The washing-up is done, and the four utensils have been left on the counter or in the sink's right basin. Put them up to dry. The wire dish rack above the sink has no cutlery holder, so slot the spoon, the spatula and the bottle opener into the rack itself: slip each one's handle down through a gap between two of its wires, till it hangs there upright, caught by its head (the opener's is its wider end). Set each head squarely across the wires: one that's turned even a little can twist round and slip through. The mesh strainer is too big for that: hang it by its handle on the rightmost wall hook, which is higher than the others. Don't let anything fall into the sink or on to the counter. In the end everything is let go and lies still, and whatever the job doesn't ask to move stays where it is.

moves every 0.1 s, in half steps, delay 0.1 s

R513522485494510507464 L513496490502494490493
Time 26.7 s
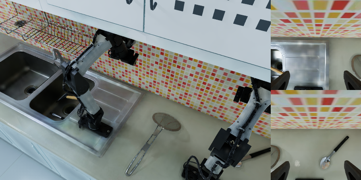C548 R620677389522588542589500454094 L486679458518590540590501456094

R527544471489518514464 L526494480506486480493
R537566460484526518482 L534490472508480468500
R538574457484530522500 L535476470511474460500
R529560467487526519500 L526466480514474461500
R533558470488526518500 L525466482513472459500
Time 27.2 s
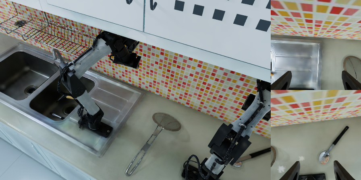C548 R626686382518593531582503443058 L491681452526587541592492461088

R535560470488528518500 L526472480513472459500
R535558470488526518500 L522474481512474462500
R537562471487526519500 L522470481511472460500
R537564471487526519500 L520466485512470458500
R535562471486526517500 L518468486511472460500
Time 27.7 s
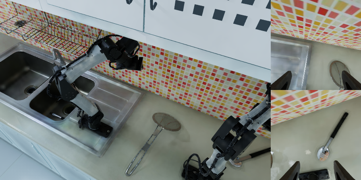C548 R633698376511597520571507430058 L497679446537580548592475470088

R537566469487526519500 L516468486512472458500
R539568470487528519500 L516466486510472454500
R535564470487526519500 L514468487509474457500
R535568470487528519500 L516462486510472452500
R534570468487530521500 L520460485510470448500
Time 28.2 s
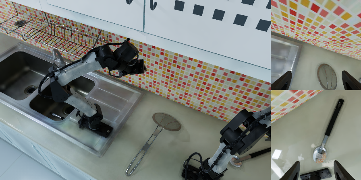C548 R641711371501599511558508419058 L501678439547570554588458478088

R525556472490526517500 L513466490509474457500
R523558472488526518500 L511462491507472451500
R522560475488526518500 L512460488507468447500
R519564479484526522500 L513462481507468440500
R518566481482524523500 L513460479507468436500
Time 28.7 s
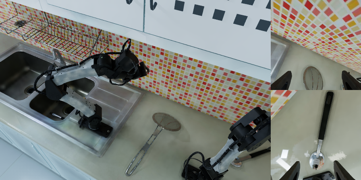C548 R648723366492600505543508410058 L506677432556556560578439484088

R513554490481518521500 L507458486507466436500
R514540496483512516500 L505454487505466437500
R511526500484510514500 L502454490504466439500
R504522498484508514500 L499456494501466443500
R497516497483506512500 L496462495501468447500
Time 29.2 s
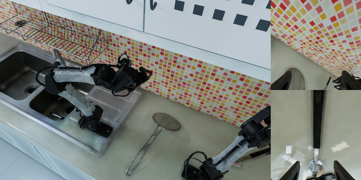C548 R652734365481598497534504406058 L510675425563537568558419489088

R489512496486504513500 L494464496501472454500
R486504497488502512500 L492472501502478464500
R486498497491502510500 L492476501501480471500
R483496496491500510500 L491480500501482473500
R481494495491500510500 L493486499502484479500
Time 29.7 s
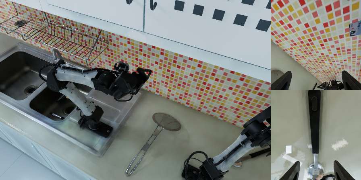C548 R653737365480598494532501405058 L511671422563523574540409494088

R481494495491500510500 L493490499501486482500
R481494495491500510500 L491490500501486482500
R481494495491500510500 L490492498502488484500
R481496495493500510500 L490494498503488486500
R481496495494500511500 L492492501502490490500
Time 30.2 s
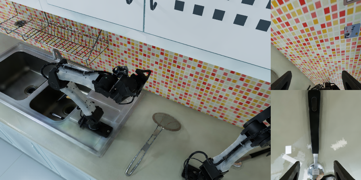C548 R654737365480598494532501405058 L511671420562517577531405496088

R481494495494500511500 L492494506501492493500
R481494495494500511500 L492494506502492495500
R481496495494500511500 L492496506503494497500
R481496495494500511500 L492496506503494497500
R481494495494500511500 L492498506502494499500
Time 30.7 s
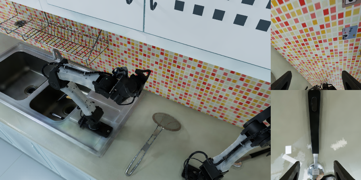C548 R654737365480598494532500405058 L511670420561515577528404497088

R481494495494500511500 L492496506502494499500
R481496495494500511500 L490496507502494499500
R481496495494500511500 L490496507504494500500
R481494495494500511500 L490496507504494500500
R481496495494500511500 L490496507504494500500
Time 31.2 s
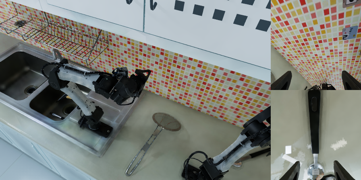C548 R654737365480598494532500405058 L511670420561515578527404497088

R481496495494500511500 L492496506504494500500
R481496495494500511500 L492496506504494500500
R481518495495500509500 L492496506503494501500
R481540495494500507500 L492496506503496501500
R481540497496500506500 L492496506503496503500
R485548500498498501500 L492496506505496502500
R493546503500498496500 L492496506505496502500
R495540502 L492496506503496503500
R496530502499500494500 L490496507503496503500
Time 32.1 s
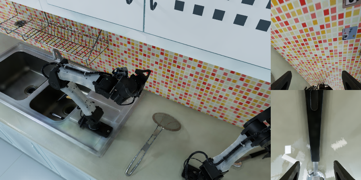C548 R652744365480598493533500406058 L511670420561515578527404498088

R496526502 L490496507503496503500
R491520500 L491496504503496503500
R486512497498500501500 L491496504503496503500
R483510496496500506500 L490496507503496503500
R480508494494500507500 L490496507503496503500
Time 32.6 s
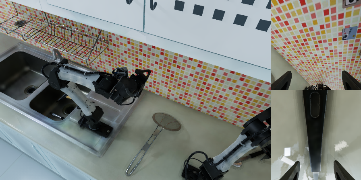C548 R652748365482598494533500406058 L511670420561515578527404498088

R477508493493500510500 L490496507503496503500
R472510491492500512500 L492496506503496503500
R472512491493500514500 L491496504503496503500
R472516491491500515500 L491496504503496503500
R472514491493500514500 L490496507503496503500
R473510492492500512500 L492496506503496503500
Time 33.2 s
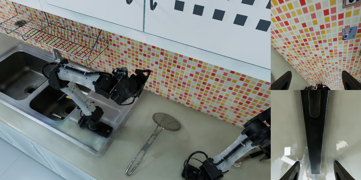C548 R652750365481598494533500406058 L511670420561515578527404498087

R474508492494500511500 L492496506503496503500
R474508492494500511500 L492496506503496503500
R474508492494500511500 L491498504503496503500
R474508492494500511500 L491496504503496503500
R474508492494500511500 L491498504
R474508492494500511500 L493496503
R474508492494500511500 L493496503
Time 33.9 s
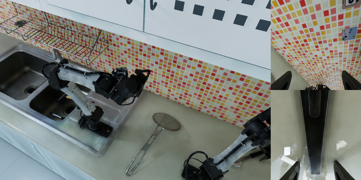C548 R651750365481598493533500406058 L511670420560515578527404497088

R474508492494500511500 L493496503
R477508493496500511500 L493496503
R479508492496500511500 L493496503
R480508494496498511500 L493496503
R480508494496498511500 L495496502
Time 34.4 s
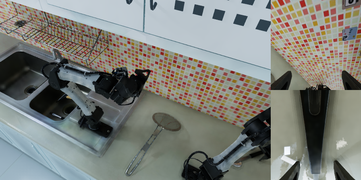C548 R651750365480598493533499406058 L510670420560515579528404497087

R480508494496500511500 L496496502
R482508493497500508500 L498494501
R482508495497498508500 L498494501
R482508495497498508500 L498494501
R482508495497498508500 L498494501
R482508495497500508500 L498494501
R482508495497500508500 L498494501
R482508495497498508500 L498494501
R482508495497498508500 L498494501
R482508495497498508500 L498494501
R482508495497500508500 L498494501
R482508495497500508460 L498494501
R482508495497498508460 L500496500
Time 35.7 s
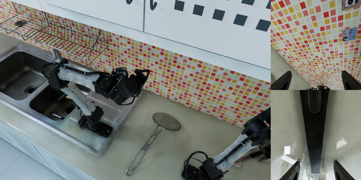C548 R650750365479598492533499406048 L510670420559515579529404496087

R487508495497500508462
R492502497498500505481
R493502499500500504484
R493502499500500504484
R493502499500500504484
R497474499
R500446500
R498424510504504500490
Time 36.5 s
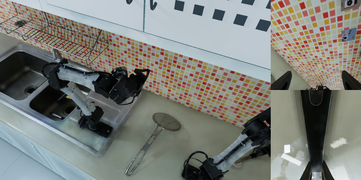C548 R649749364477597491533499406017 L510670420559515579528404497087

R500410520514510492490
R486406539525518482490
R477394558536524473490
R463398575543526473490
R460412583543524474490
